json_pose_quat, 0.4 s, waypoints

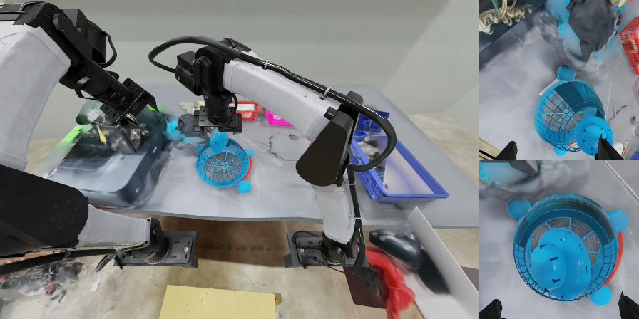R 307 82 215, 33 8 -94, 6 -100 -6, 91. L 298 280 277, 43 -12 -90, 68 -61 41, 60. Camera -76 17 564, 61 -1 -79, 0 -100 1
{"right": {"position": [0.307, 0.082, 0.215], "rotation": [0.035, -0.985, -0.026, -0.168], "gripper": 0.091}, "left": {"position": [0.298, 0.280, 0.277], "rotation": [0.152, 0.880, 0.417, 0.171], "gripper": 0.060}}

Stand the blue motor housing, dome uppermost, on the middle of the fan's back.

{"right": {"position": [0.308, 0.082, 0.213], "rotation": [0.034, -0.985, -0.026, -0.167], "gripper": 0.092}, "left": {"position": [0.298, 0.279, 0.277]}}
